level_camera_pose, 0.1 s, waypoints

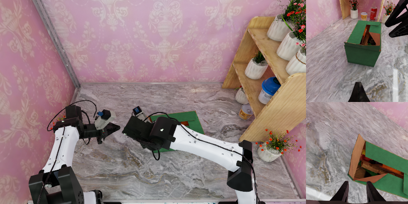R -16 658 376, -8 76 64, 86 -27 43, 29. L -157 687 404, 84 41 35, 38 -1 -92, 0. Camera 891, 0 78 62, 100 0 0
R496664344492576564586473543029 L461672351584541535538499408000

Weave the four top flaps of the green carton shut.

R496665342498573569587468537035 L461672351585541534538499407000
